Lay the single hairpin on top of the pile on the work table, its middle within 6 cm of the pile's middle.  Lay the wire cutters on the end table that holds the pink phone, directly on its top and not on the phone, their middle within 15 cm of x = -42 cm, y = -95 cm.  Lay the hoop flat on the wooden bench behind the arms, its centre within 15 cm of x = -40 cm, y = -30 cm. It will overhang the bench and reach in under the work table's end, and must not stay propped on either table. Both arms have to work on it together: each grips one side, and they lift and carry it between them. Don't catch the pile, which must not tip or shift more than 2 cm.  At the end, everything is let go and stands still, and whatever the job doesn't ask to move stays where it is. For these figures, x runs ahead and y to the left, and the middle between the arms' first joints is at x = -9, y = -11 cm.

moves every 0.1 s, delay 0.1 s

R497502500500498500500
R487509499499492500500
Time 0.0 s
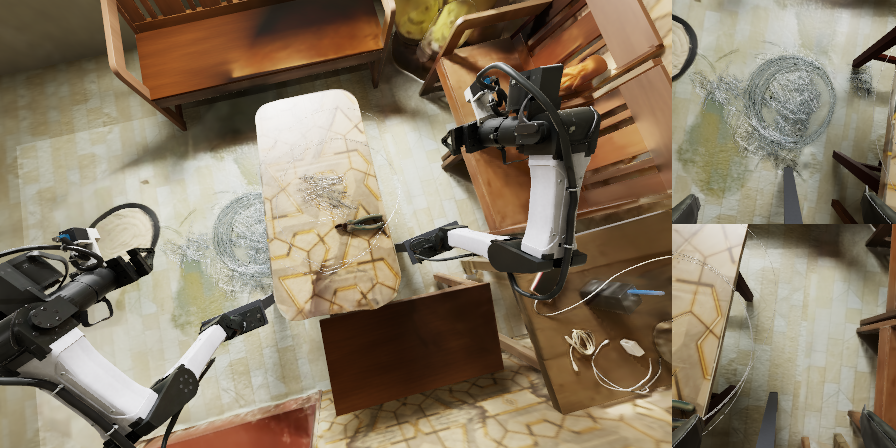C582 R583641330483588545593500537092 L376643249483589543592499539092

R473520498498483501500
R457531494498473502500
R444540485498464503500
R435546473498457505500
R432549461499452506500
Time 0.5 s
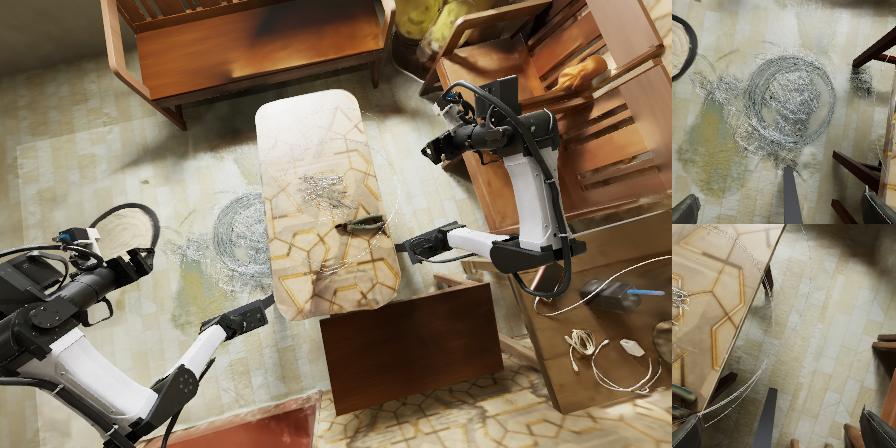C582 R570655329472590534580502560092 L376643249483589543592499539092

R434551450499449508500
R439553439499448509500
R448551432499449510500
R458547428499452510500
R469540430499456511500
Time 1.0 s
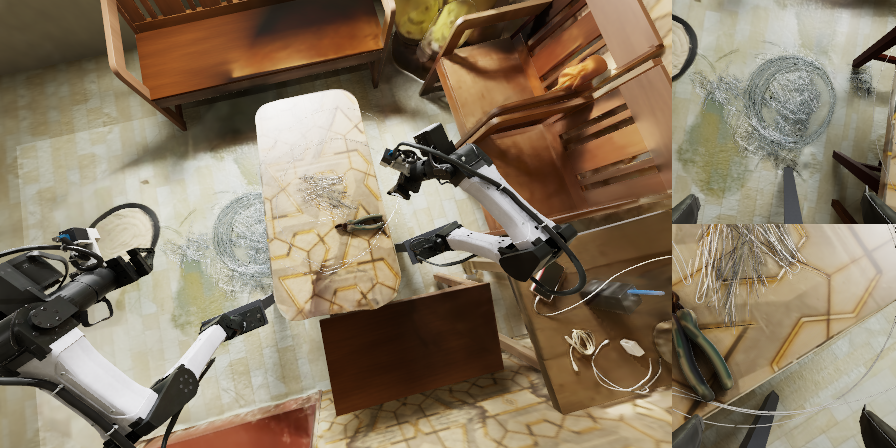C582 R546681309453588505528509596092 L376643249483589543592499539092

R479532437499462511500
R487523448498469510500
R491511464499478509500
R493501480500487507500
R494495489501493506500
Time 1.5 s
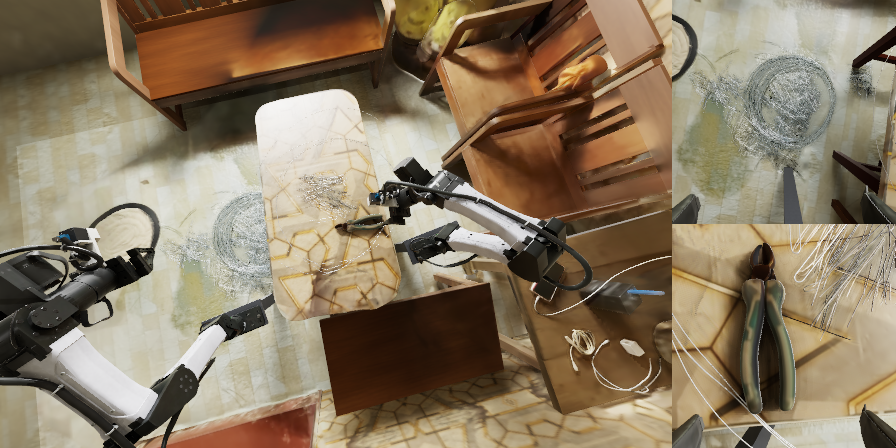C582 R540695289450585482487513598092 L376643249483589543592499539092

R495494493500495505500
R496495495500496505500
R496495495500497504500
R496496495500497504500
R497496496500498503500
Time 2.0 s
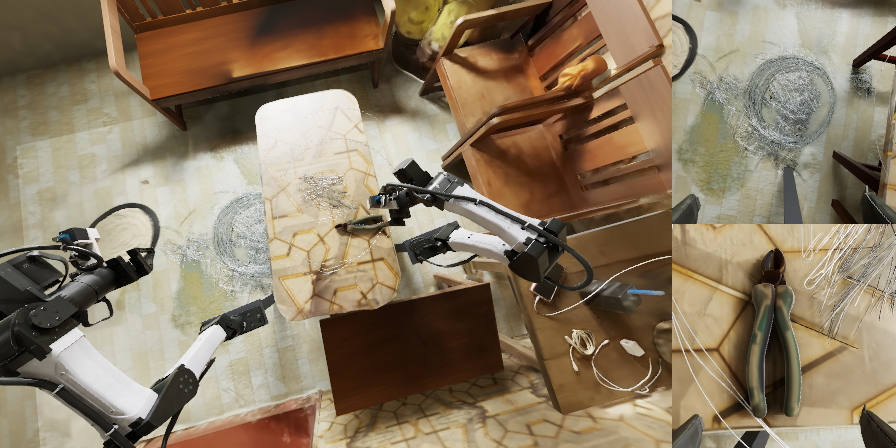C582 R539694287448583481483512598092 L376643249483589543592499539092

R498497497
R499499498
hold
hold
hold
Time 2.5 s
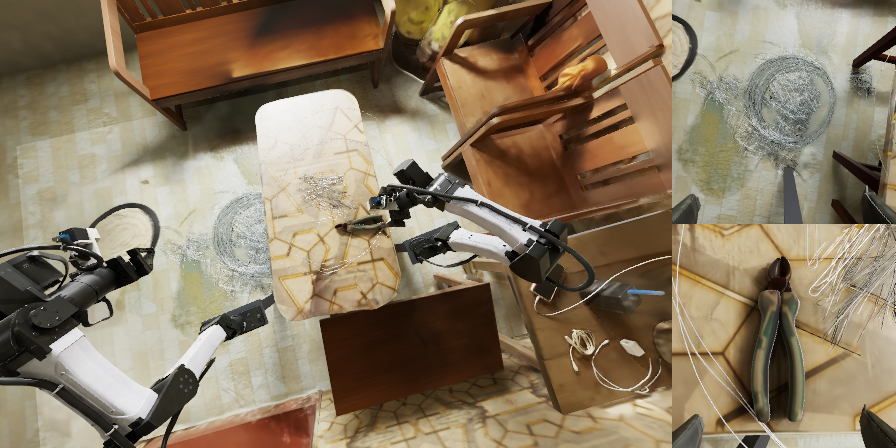C582 R538694286447582480481512597092 L376643249483589543592499539092

hold
R491509497500500500479
R482518493500500500479
R479526489498502498490
R481532488496504495500
R491525494496506494500
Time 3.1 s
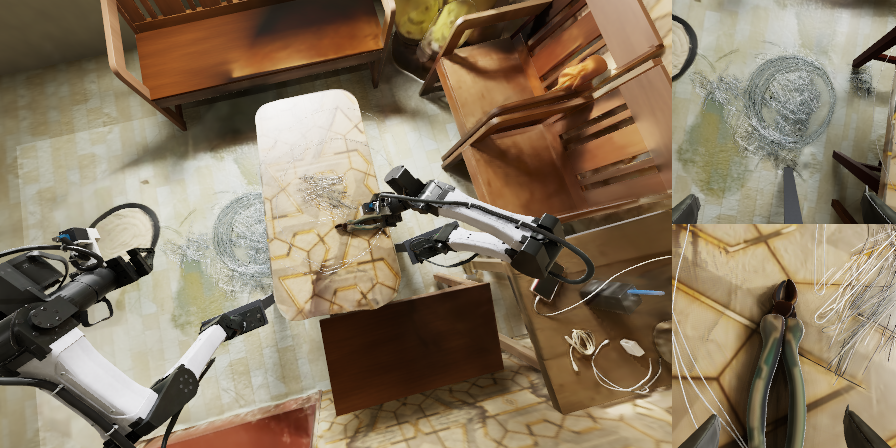C582 R531697284443579479475508597071 L376643249483589543592499539092

R494525497497506493500
R493524499498506494500
R493526497499505494500
R499521499498505494500
R502519501499505495500
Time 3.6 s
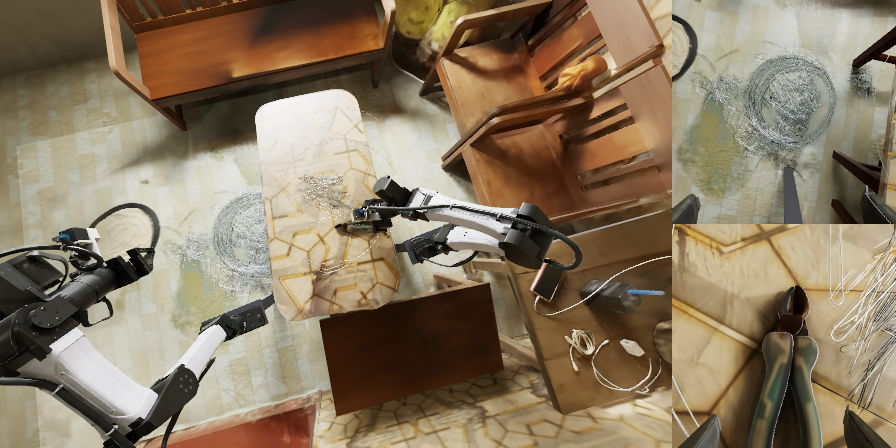C582 R526705280444580478476510597071 L376643249483589543592499539092

R502518503499505496500
R503519502499504495500
R504518502499504495500
R504516502500503496500
R504516502500503496500
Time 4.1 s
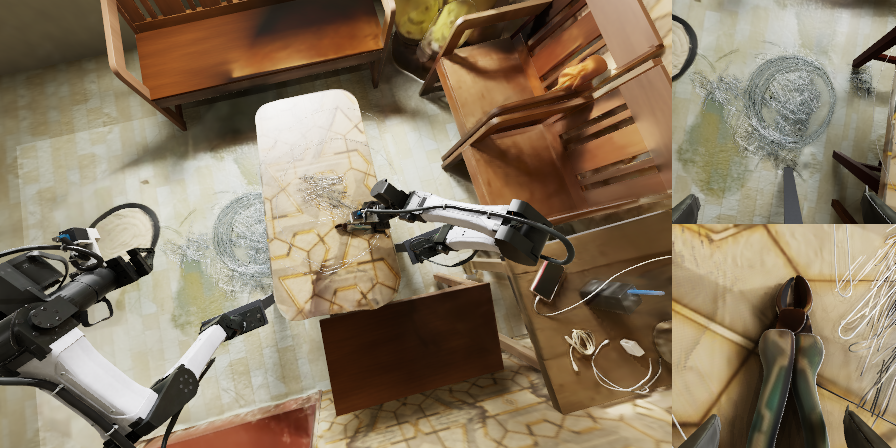C582 R525710280444580478478511597071 L376643249483589543592499539092

R503516502500503496500
R503515502500503496500
R504512503500503496500
R504509503499504496500
R503508504500504496500
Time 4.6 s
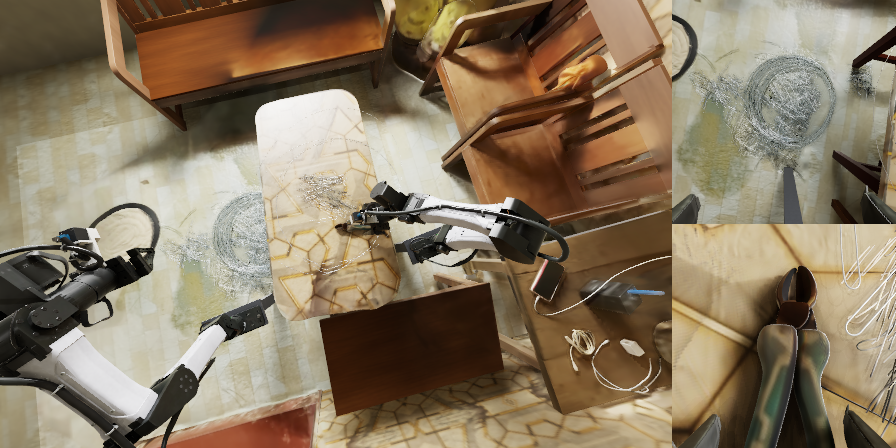C582 R526713279444580478478511597071 L376643249483589543592499539092

R503507504500503496500
R503507504500503496500
R503507503500503496500
R502505503500503497500
R501503503
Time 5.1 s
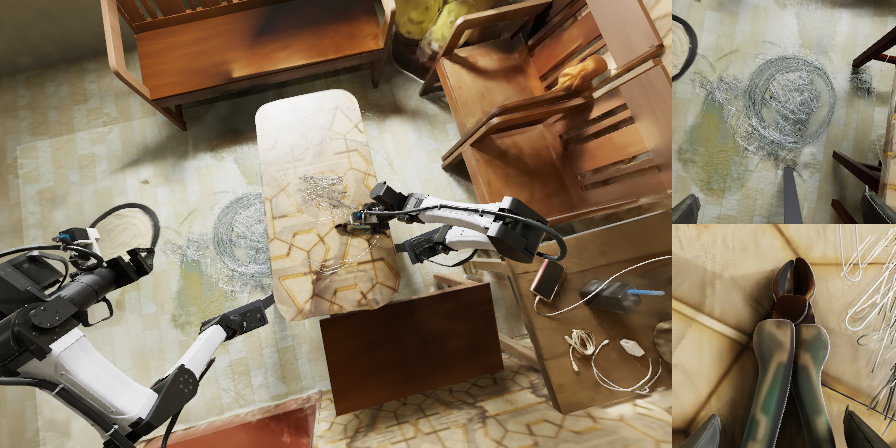C582 R526714280446581479479511597071 L376643249483589543592499539092

R500501502
R500500501
hold
hold
R499499500500500500460
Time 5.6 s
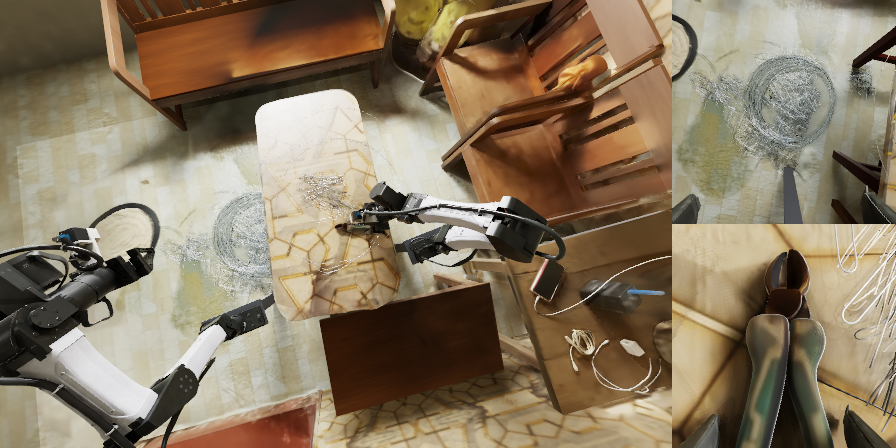C582 R527715280447582480481511598071 L376643249483589543592499539092

R499499500500500500460
R499499499499500500460
R499499499500499500460
R499499500500499500460
hold
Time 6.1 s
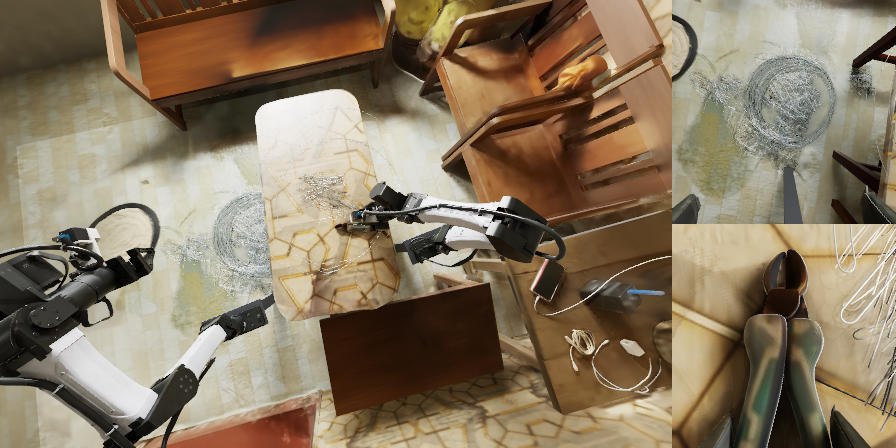C582 R527715280447582480482511598055 L376643249483589543592499539092

hold
hold
hold
R499485500
R499470500
R496456501501500503490
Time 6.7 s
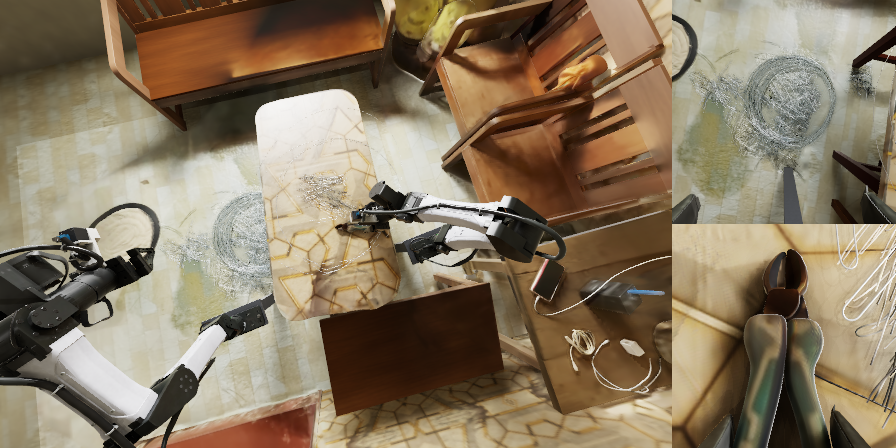C582 R528714280450584479482514597055 L376643249483589543592499539092

R490446504503500507490
R484453507505500511490
R485468507504499510490
R490482504503499507490
R492486503502499506490
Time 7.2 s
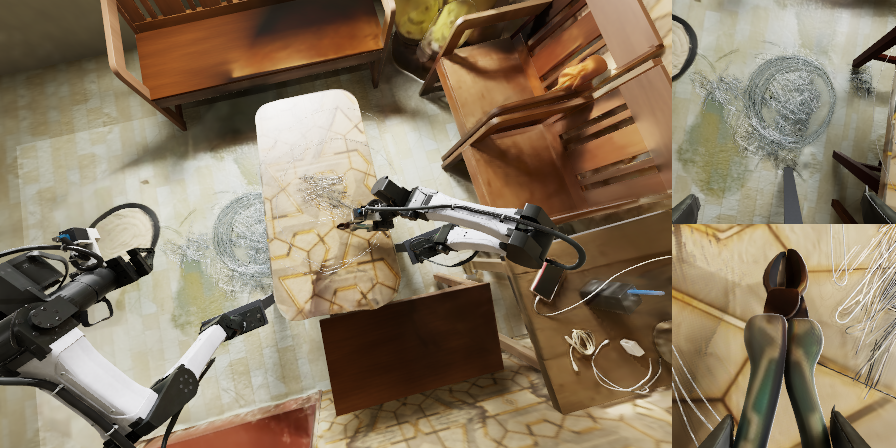C582 R529704280451585479482514597055 L376643249483589543592499539092

R491485503502500506490
R491485503502500506490
R492486503502500506490
R493489502502499505490
R495493501501499504490
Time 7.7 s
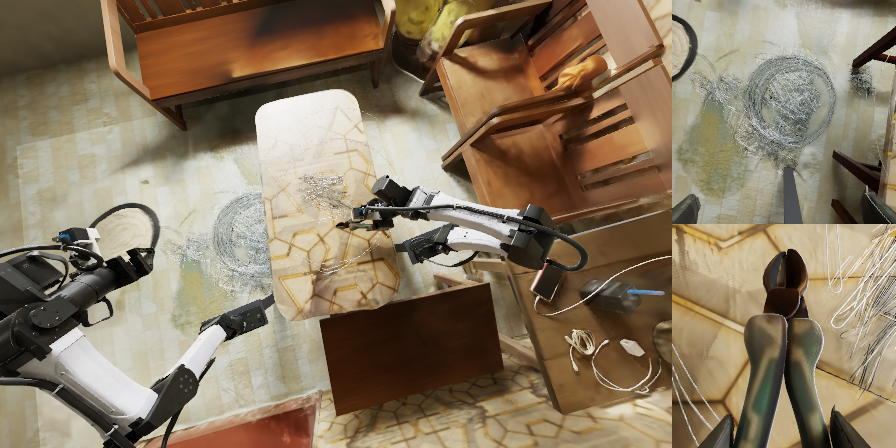C582 R528702280449584480482513598055 L376643249483589543592499539092

R497496500
R499498499
hold
hold
hold
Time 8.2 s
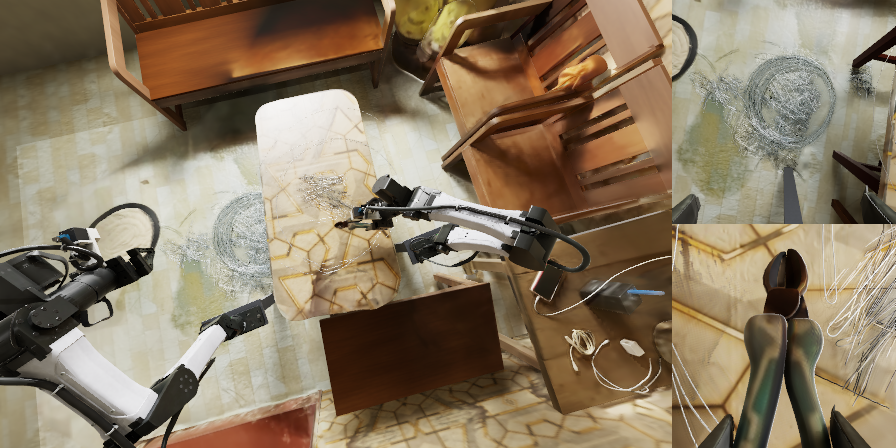C582 R526700280447582480481512598055 L376643249483589543592499539092

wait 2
R501501502500501499490
R501501507500504499490
R500501515500507499490
R501501527500512498490
R502501539500517497490
R504502549500521496490
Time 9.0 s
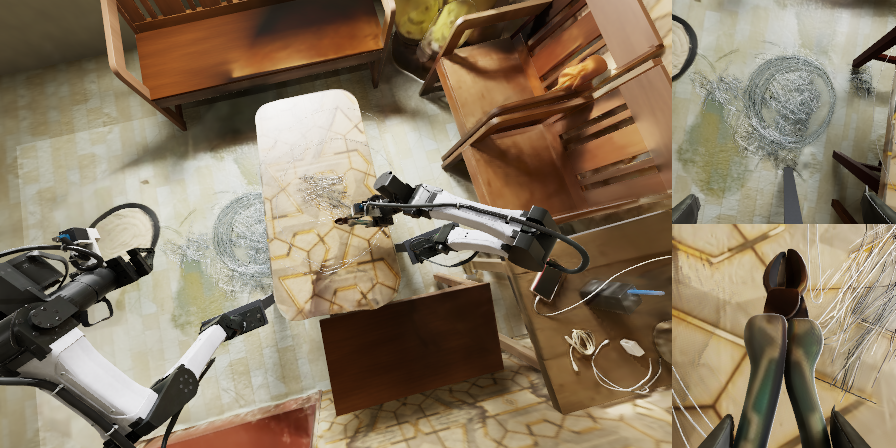C582 R526699284445582483486511598055 L376643249483589543592499539092

R509505558500526494490
R515506566500530494490
R522506574499533493490
R531506580499536493490
R540507583499539493490
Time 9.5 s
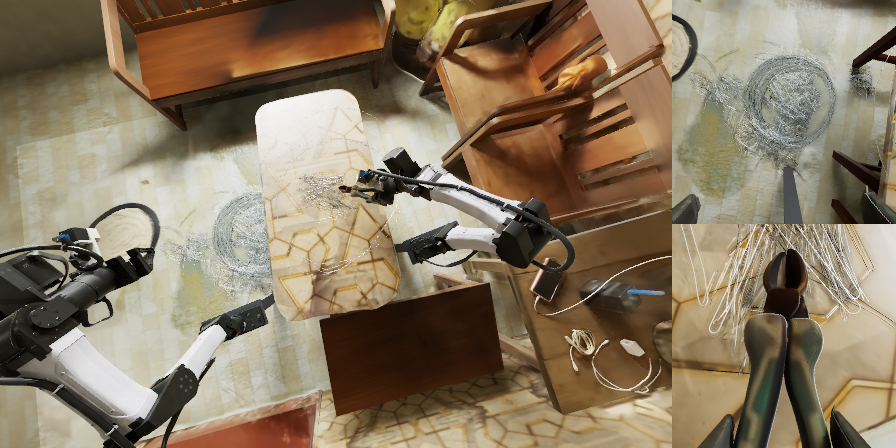C582 R532698312445583505525510596055 L376643249483589543592499539092

R552508584499541493490
R563509586498544493490
R576510585498546493490
R589511581497548493490
R603512574497549493490
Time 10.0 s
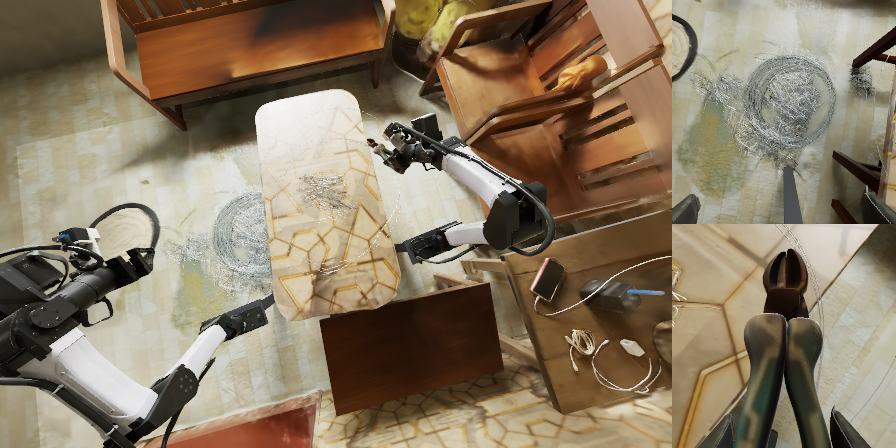C582 R553699343457585530568509572055 L376643249483589543592499539092

R615512565497551494490
R627513553497552494490
R636514540497553494490
R644515525496554494490
R649516509496554494490
